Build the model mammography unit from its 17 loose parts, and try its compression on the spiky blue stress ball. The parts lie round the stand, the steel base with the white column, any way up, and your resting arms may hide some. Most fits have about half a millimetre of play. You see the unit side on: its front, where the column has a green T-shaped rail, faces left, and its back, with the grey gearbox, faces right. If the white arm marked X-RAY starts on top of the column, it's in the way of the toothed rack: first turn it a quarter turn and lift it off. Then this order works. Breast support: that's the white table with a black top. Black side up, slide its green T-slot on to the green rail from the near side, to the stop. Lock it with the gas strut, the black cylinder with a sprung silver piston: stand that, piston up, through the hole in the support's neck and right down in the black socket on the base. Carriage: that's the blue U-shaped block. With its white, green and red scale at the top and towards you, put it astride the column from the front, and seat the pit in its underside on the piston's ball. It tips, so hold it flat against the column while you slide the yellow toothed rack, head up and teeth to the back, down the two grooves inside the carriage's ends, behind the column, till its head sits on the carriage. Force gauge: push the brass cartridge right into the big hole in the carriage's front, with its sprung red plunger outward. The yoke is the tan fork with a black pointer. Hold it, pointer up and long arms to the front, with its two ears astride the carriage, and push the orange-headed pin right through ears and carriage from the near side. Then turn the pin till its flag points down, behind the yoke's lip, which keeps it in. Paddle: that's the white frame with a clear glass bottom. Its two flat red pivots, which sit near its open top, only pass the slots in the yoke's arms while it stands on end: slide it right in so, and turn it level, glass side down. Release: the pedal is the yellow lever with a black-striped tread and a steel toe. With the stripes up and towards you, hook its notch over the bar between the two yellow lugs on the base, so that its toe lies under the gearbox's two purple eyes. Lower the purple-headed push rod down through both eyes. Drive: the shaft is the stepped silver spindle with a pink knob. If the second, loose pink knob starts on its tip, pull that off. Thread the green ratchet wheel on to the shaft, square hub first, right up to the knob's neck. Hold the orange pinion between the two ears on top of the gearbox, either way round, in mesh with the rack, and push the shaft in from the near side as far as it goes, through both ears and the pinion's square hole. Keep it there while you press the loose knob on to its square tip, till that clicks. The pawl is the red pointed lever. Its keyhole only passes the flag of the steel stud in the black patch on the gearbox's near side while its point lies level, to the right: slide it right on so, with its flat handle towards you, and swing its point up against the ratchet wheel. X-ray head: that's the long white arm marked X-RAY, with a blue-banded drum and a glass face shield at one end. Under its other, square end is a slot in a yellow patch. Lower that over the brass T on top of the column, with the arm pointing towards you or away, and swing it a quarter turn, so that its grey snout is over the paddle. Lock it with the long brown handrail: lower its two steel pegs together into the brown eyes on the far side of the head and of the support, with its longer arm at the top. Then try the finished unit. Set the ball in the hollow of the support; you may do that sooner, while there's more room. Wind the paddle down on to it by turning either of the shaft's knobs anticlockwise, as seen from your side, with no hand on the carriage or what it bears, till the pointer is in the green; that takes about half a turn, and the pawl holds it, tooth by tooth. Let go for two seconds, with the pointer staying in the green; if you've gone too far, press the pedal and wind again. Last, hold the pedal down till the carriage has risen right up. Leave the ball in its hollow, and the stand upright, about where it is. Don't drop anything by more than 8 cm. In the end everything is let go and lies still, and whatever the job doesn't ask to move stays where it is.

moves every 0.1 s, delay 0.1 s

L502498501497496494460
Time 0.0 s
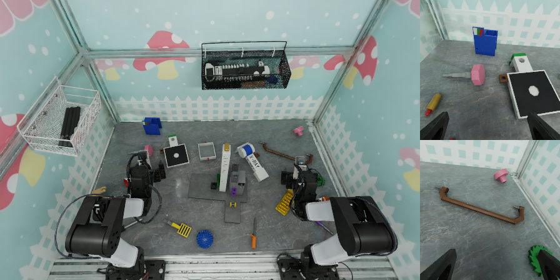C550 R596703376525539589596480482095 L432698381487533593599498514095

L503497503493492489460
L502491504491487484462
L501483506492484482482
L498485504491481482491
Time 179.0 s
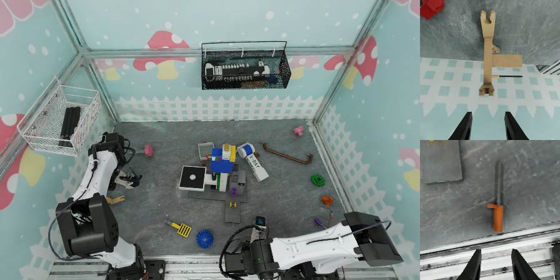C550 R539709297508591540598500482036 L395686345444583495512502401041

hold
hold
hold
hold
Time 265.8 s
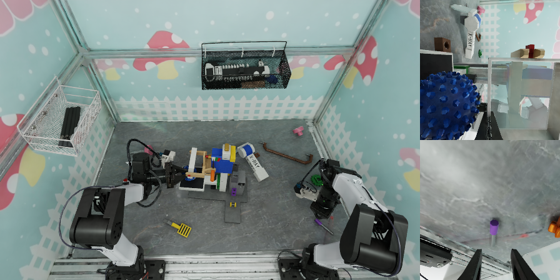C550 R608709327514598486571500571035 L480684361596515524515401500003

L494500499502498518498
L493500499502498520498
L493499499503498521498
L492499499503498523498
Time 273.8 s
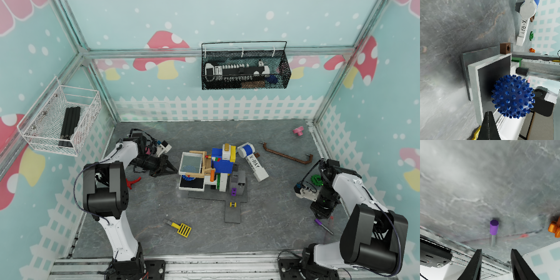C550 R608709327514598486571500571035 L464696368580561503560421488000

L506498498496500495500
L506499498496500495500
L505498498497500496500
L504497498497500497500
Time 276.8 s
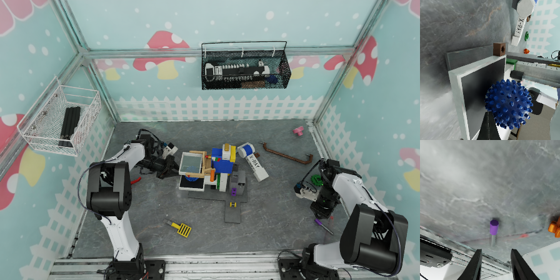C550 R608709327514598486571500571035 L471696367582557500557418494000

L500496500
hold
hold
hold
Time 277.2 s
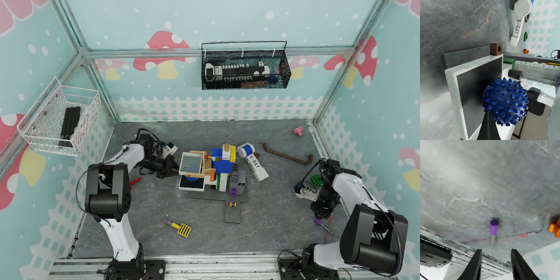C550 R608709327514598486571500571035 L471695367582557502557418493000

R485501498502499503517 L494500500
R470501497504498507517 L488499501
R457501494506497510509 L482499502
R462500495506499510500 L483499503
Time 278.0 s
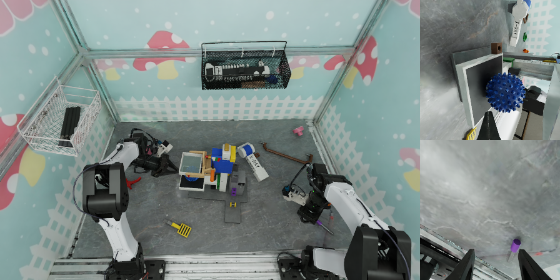C550 R591709325504600495565501576052 L466693367582557503557418490000

R462502497506502511500 L490506500497500500500
R459502497507501512500 L495506499497501501500
R452502496508500513500 L497506499497500501500
R462501499506501512500 L497506500
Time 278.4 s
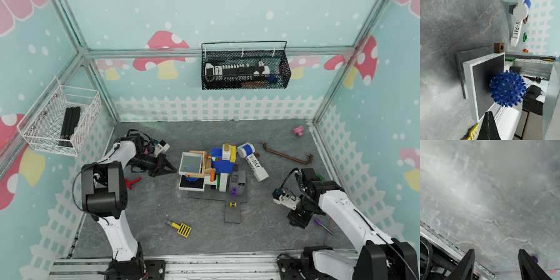C550 R580709323495600501562502578052 L463693367582557504557418490000

R461500500506502512500 L497506500
R458500500506502513500 L497506500
R450500498508500514500 L497505500
R461499500506502512500 L497502501
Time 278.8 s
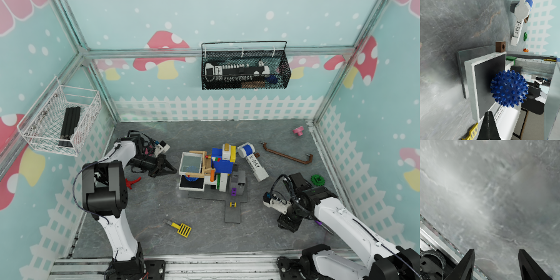C550 R568710320486599505559504581052 L463694367583556502556418492000

R461499502507503512500 L498501501
R458499502507503513500
R450499500508501515500
R461497503507502513500
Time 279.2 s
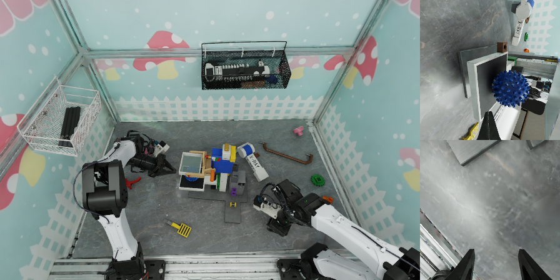C550 R556710318478597510556504583052 L463694367582557502557418492000

R459496505508503513500
R455496505508502514500
R448496502509500515500
R460496506508503513500
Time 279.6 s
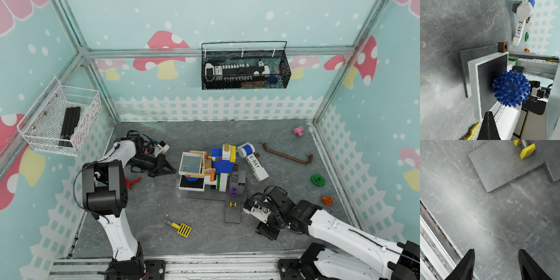C550 R545710316468594514553505585052 L462694367582557502557418492000

R459496507509503513500
R456496507509503514500
R448496504510501515500
R458495506508502514500
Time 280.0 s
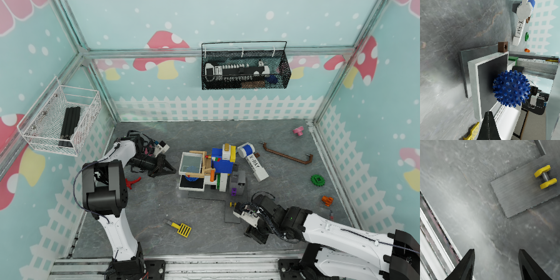C550 R533711314460590518550505586052 L462694367582557502557418492000

R456492507509502515500
R453490507510502516500
R446491503511500517500
R456491505509501515500
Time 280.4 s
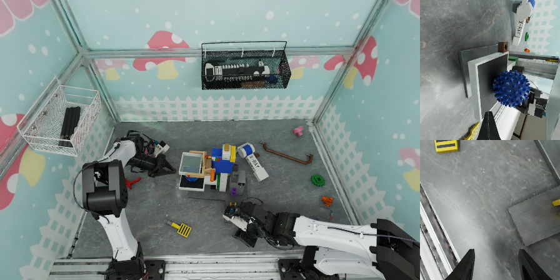C550 R522712313452585522547504588052 L462694367582557502557418492000

R455489506509502516500
R451487506510501517500
R444487502510500518500
R453484504509500517500
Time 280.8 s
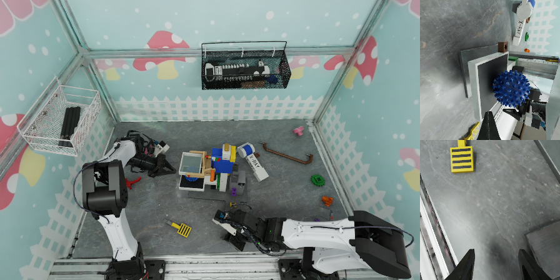C550 R512714312446580525545502589052 L462694367582557502557418492000

R449478506509501519500
R444474507510500521500
R441476504510499521500
R448477504509500519500
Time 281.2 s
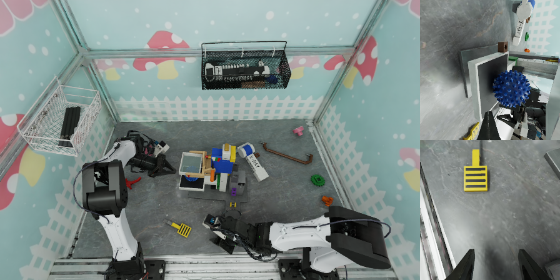C550 R501716311439574528542500591052 L462694367582557502557418492000

R455478506508500517500
R459480508507501516500
R464483508505501514500
R469485506505501512500
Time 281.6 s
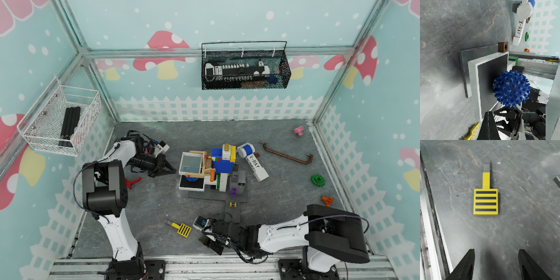C550 R491716311433568531541499591052 L462694367582557502557418492000

R472484505504500511500
R474484505504500511500
R475485505504500510500
R476487504504500510500
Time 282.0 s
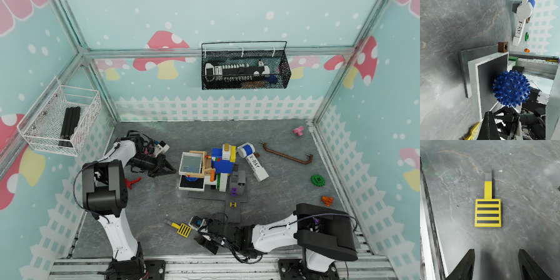C550 R487717312431565532541499591052 L462694368582557502557418492000

R477487504504500509500
R479486503504500509500
R482485503503500509500
R484484502503500508500
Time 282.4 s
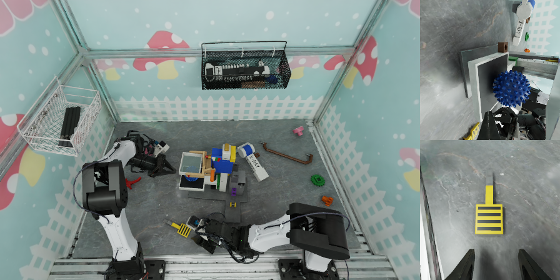C550 R485717313430564532541499591052 L462694368582557502557418492000

R485485502503500508500
R486486502503500507500
R486486502503500507500
R488487501503500507500
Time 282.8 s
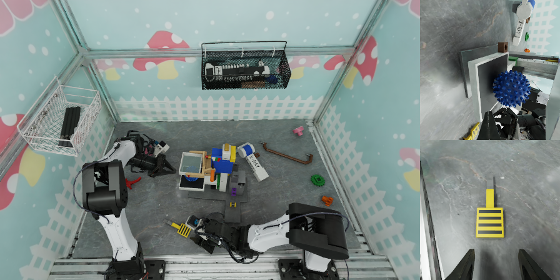C550 R483716313429562533541499591052 L462694368582557502557418492000

R492490501502500505500
R496495501501500503500
R498498501
hold
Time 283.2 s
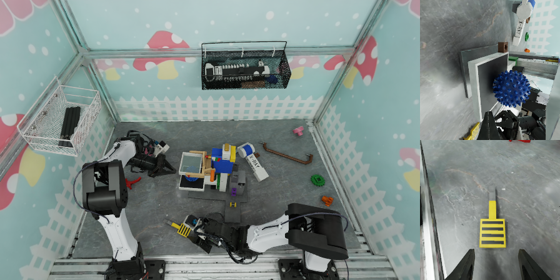C550 R481714313426558534541500591052 L462694367582557502557418492000

hold
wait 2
R492506503
R486511504
R482513505499499499500
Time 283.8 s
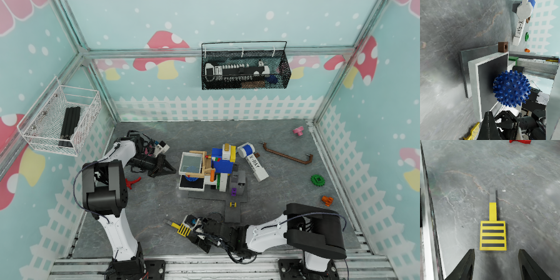C550 R479714314426558534541500591052 L462694367582557502557418492000

R487510504
R489506504
R491505503
R491506503
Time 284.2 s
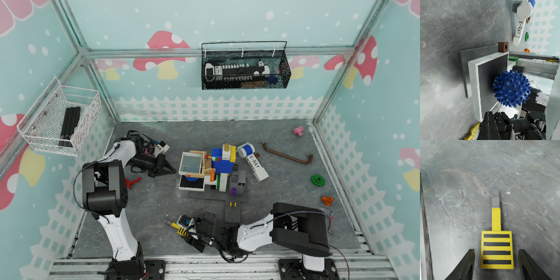C550 R474718315426559534541499591052 L462694367582557502557418492000

R493506503
R494504504
R495504504
R494505505
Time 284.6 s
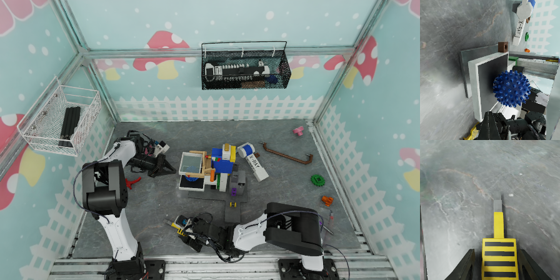C550 R472720315426559533541499591052 L462694367582557502557418492000

R495505504
R497504503
R499502502
R500501502
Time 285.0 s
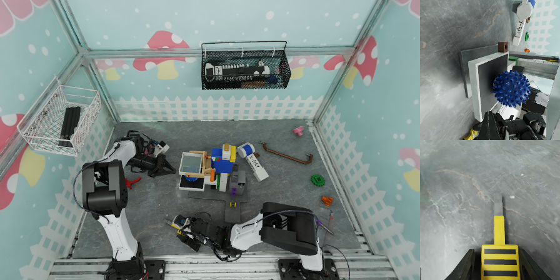C550 R470721316426559533541499591052 L462694367582557502557418492000

R500501502
R500502502
R501502502
R501501502
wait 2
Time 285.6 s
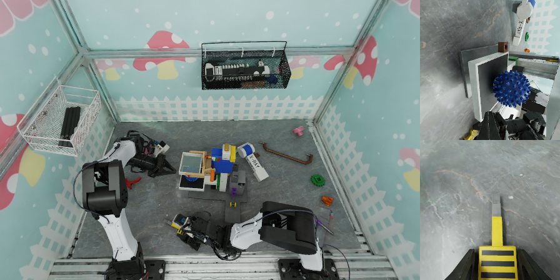C550 R470721317426559533541500591052 L462694367582557502557418492000

R500500499499500500460
R500500500500500500460
R500500500500500500462
R500500500500500500462
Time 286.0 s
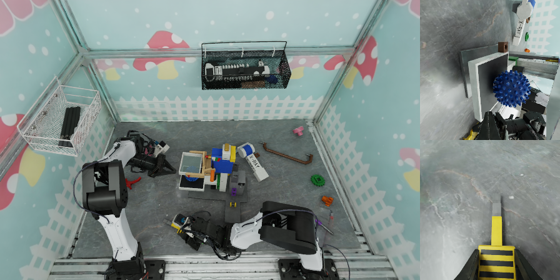C550 R470721317426559533540500592040 L462694367582557502557418492000

R500500500500500500462
R501493500
R500485500
R501478500499501500490
R501471499
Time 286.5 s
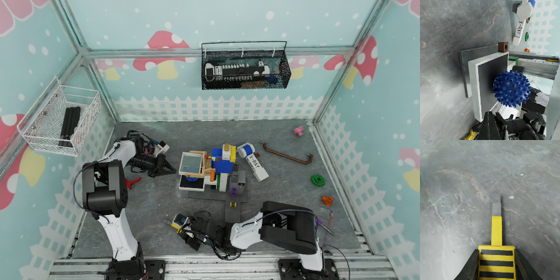C550 R470721317426559532540500592040 L462694367582557502557418492000

R499473500
R498478500
R499487500
R501491499
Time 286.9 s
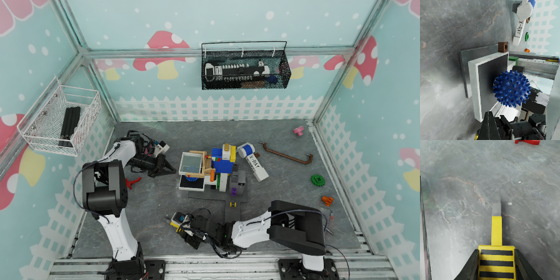C550 R470716316426560532540500592040 L462694367582557502557418492000

R499489499
R499488500
R498488500
R498490500
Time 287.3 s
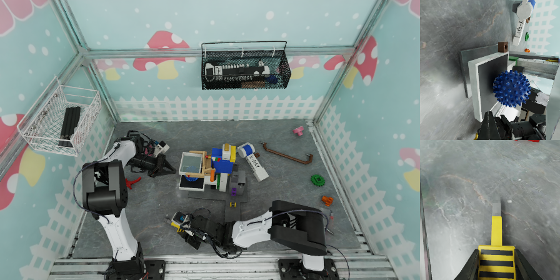C550 R471716316427560532540500592040 L462694367582557502557418492000

R499494500
R500499501
hold
hold
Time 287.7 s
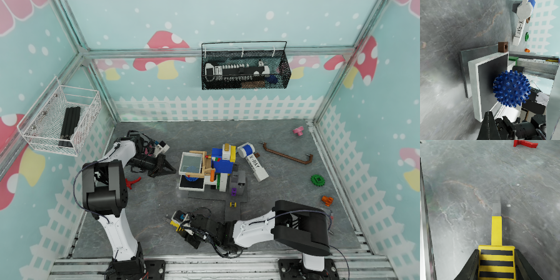C550 R470714316426559532541501591040 L462694367582557502557418492000

R511499494498505498490 L507502487499498499500
R521498487496510497490 L515503474498495499500
R530498482495514496490 L520501466498492499500
R537504480494516494490 L525493472503492499500
R543512483494518492490 L527493480506493499500
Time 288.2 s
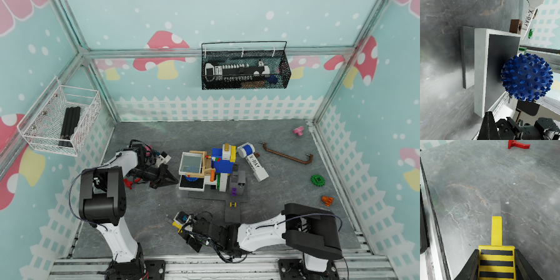C550 R474709313428559536548504588040 L466699356582558501558418502000

R545516487494519491490 L526498484506493498500
R547517489494520491490 L526502483504493497500
R546516490494521491490 L525503483504492497500
R545516492494520491490 L524501485505492498500
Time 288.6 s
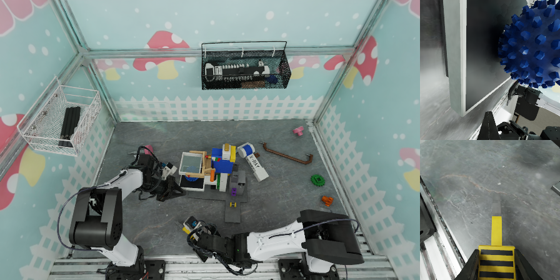C550 R483709307437564543561507579040 L475702345582557504557418506000

R545517493495520491490 L523500485505491498500
R546518495495521491490 L522501485506490499500
R545518495496520491490 L521501486505490499500
R544516497496520491490 L523501487505489499500
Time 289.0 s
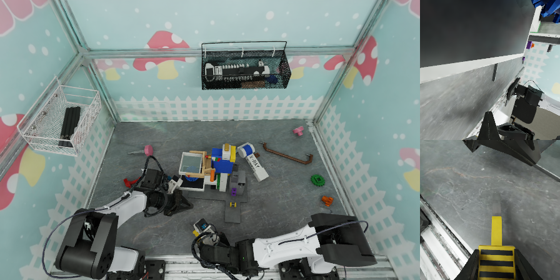C550 R492709303447570549574510566040 L482705333582556507556418510000

R542514498496521491490 L525502488503488499500
R540512499497520492490 L525503487502488498500
R536506500497520492490 L526501491504485498500
R533501501497520493490 L528499495505483497500
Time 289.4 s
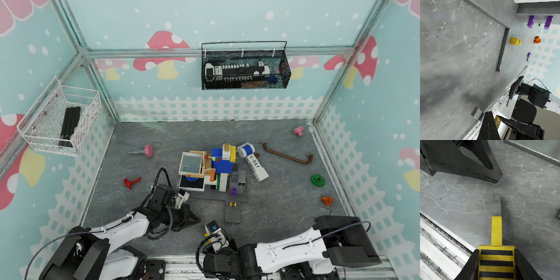C550 R502712301460575552586510551040 L490711320581558507557419515000

R531497502498520494490 L529497497505481497500
R537490507497522493490 L520491510506482495500
R545483511495523492490 L512485521507484494500
R539486512497518492490 L506482526508487494500
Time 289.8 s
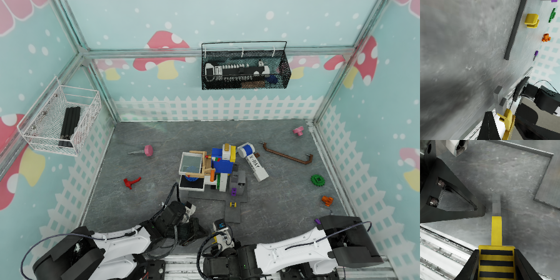C550 R507709301471579554594512533040 L497715312579561511558421520000

R538489521495518490490 L504484521508491495500
R538495529493518488490 L504486516507494496500
R534499527493515488490 L504487513507495496500
R528502528492513489490 L504488510506497496500
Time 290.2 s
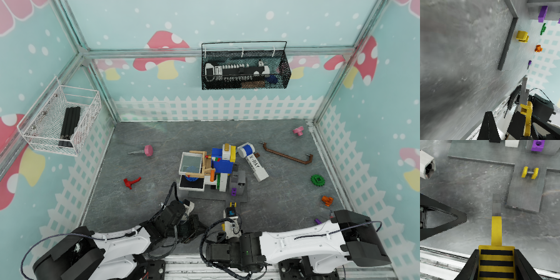C550 R514703309483582554599512512040 L497713316579559519555420522000

R523507527492510489490 L503491507504498497500
R519509528492509490490 L502495503
R517512522493507489490
R514515515494503489490
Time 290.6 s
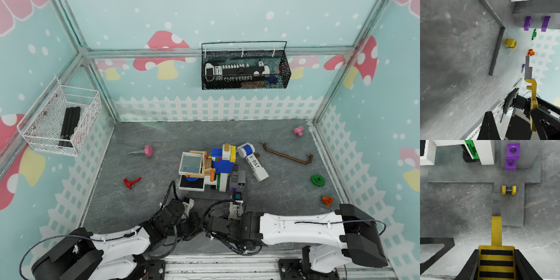C550 R518701319492586551599512496040 L498711318580556523552417520000

R512516511495500490490
R512516510496499490490
R511515508496499491490
R509514507496499492490
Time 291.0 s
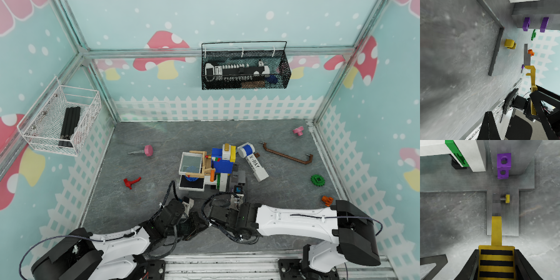C550 R520703324496587548599509491040 L498711318580556524552417520000

R507513507497499493490
R507512507497499493490
R506512507497499493490
R506512505497499493490
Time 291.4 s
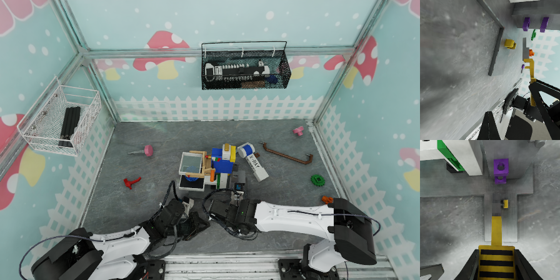C550 R521704327498588547599508490040 L498711318580556524552417520000

R506511502498498494490
R506510499498498494490
R507510498498498494490
R508511498498498493490
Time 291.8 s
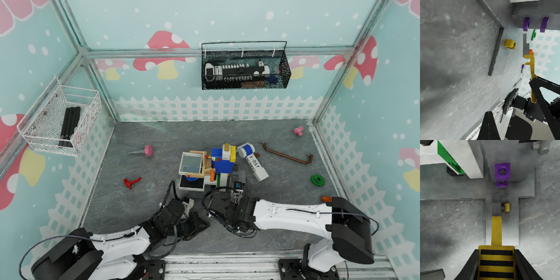C550 R520704328498588547599508490040 L498711318580556524552417520000

R508511498497498493490
R508510498498499494490
R507508498498499495490
R506505498499499496490
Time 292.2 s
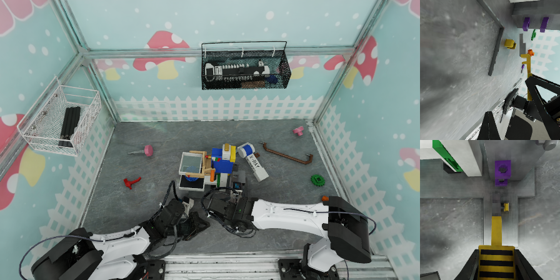C550 R521705328500589546599505491040 L498711318580556524552417520000

R506504498499500497490
R505503498
R504502499
R503502499
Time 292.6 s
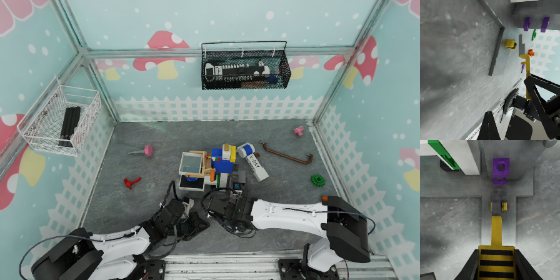C550 R522706328501589546600503491040 L498711318580556524552417520000

R502501500
hold
hold
hold
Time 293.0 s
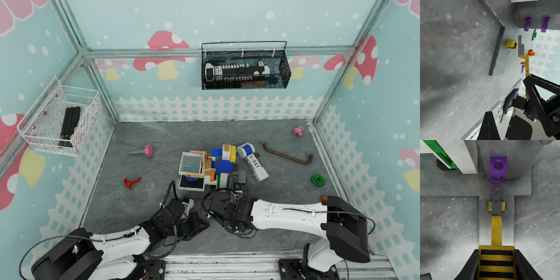C550 R522706328502589545600502491039 L498711318579556524552417521000

hold
R500503505500499498490
R501505509500498497490
R501505509500498497490
R499503509500498498490
R497501509501497499490
R497502509
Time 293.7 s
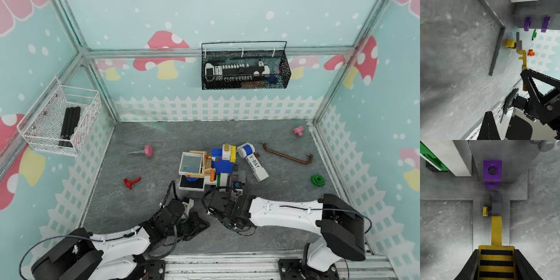C550 R524708330506589545600498491039 L498711318579556524552417521000

R496502509
R496503509502498500490
R496503509
R496502507
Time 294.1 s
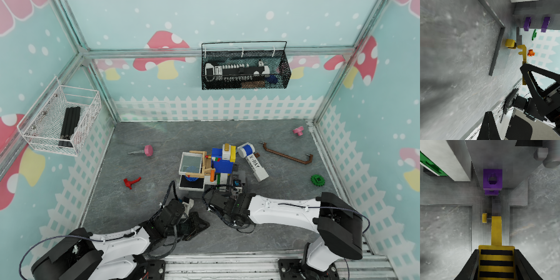C550 R524709332506589545600497492039 L498711318579556524552417521000

R496501505
R497501503
R497501502
R497500502
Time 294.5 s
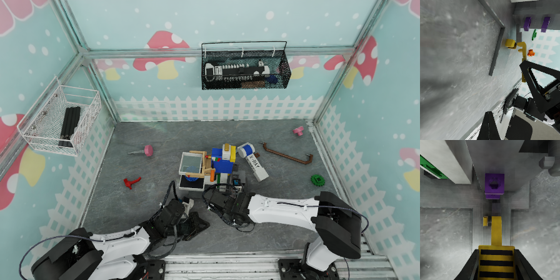C550 R524710333506589546600497493039 L498711318579556524552417521000

R497500502
R497500501
R498500501
hold
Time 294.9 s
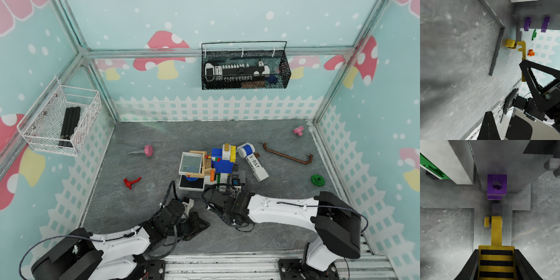C550 R524710334506589546600497493039 L498711318579556524552417521000

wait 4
R499500500
R498500500501500501490
R498500499
hold
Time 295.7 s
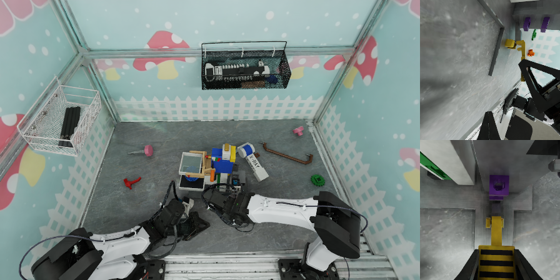C550 R523710334505589546600498494039 L498711318580556524552417520000

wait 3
R499500500
R499502500
R499503500
R499504500502501500490
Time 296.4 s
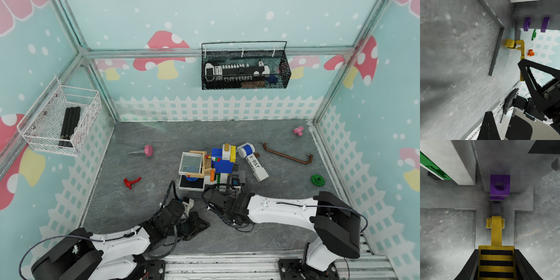C550 R523710334505588547600498494039 L498711318580556524552417520000

R499505499
R499505499
R499503500
R499502501
